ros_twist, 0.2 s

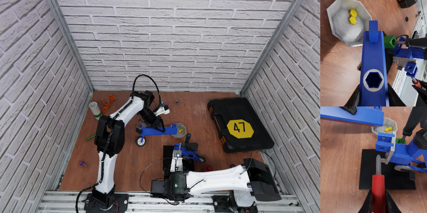R 139 -15 127, 75 -3 -66, -5 -100 0, 17. L 336 49 127, -28 -61 -74, -61 -48 63, 34. Camera -115 66 891, 63 -1 -78, 1 -100 2

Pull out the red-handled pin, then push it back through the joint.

right_twist: {linear: {x: 0.000, y: 0.000, z: 0.000}, angular: {x: 0.00, y: 0.00, z: 0.00}}
right_gripper: {position: 0.000}
left_twist: {linear: {x: -0.046, y: 0.060, z: -0.024}, angular: {x: -0.23, y: -0.54, z: -0.46}}
left_gripper: {position: 0.000}
